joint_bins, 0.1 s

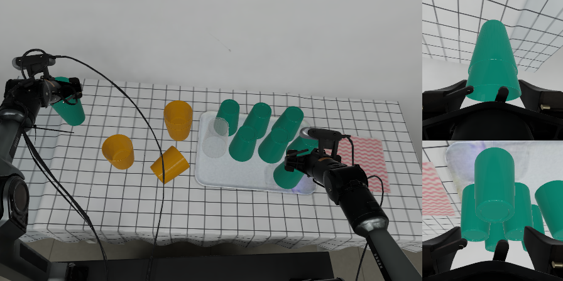R joints 8 70 -45 -10 33 16, 319 -279 161, 57 -3 -82, 6 100 0, 83. L joints 5 101 -77 6 30 -14, 471 397 165, 60 19 -78, -29 96 1, 80. Camera 5 10 838, 45 -5 -89, 4 -100 8

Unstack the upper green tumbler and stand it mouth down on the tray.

128 127 127 129 130 127 214 128 128 128 128 128 129 100
